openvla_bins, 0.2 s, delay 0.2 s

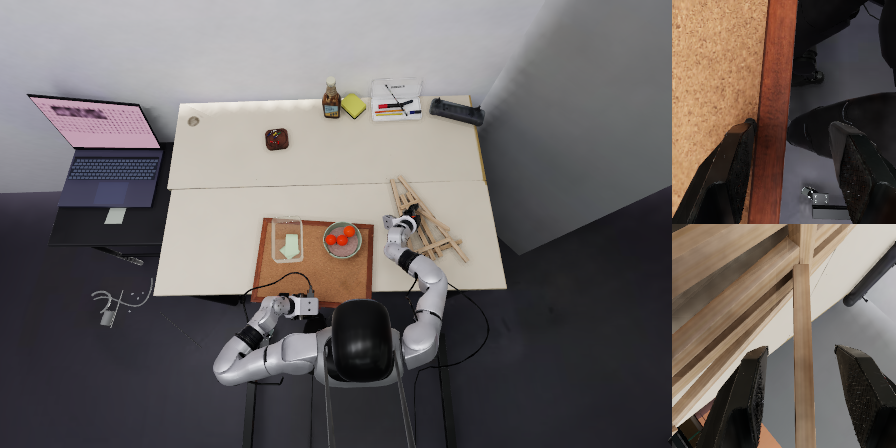R 279 -44 1097, 51 -47 72, -26 -88 -39, 40. L -78 271 1044, 58 23 78, 0 96 -28, 43. Camera 1096, -2 -33 -94

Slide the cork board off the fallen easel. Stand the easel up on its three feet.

128 128 128 128 128 128 126 128 128 128 128 129 128 130
